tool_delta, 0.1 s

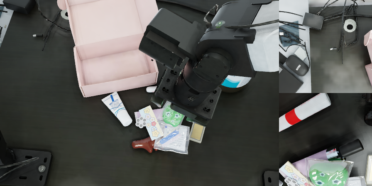R 70 497 222, -15 99 6, 90 16 -40, 60. L -298 258 400, 5 89 46, 100 -1 -9, 92. Camera 556, 0 89 46, 100 0 0

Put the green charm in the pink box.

R500502510500500500501 L500500500
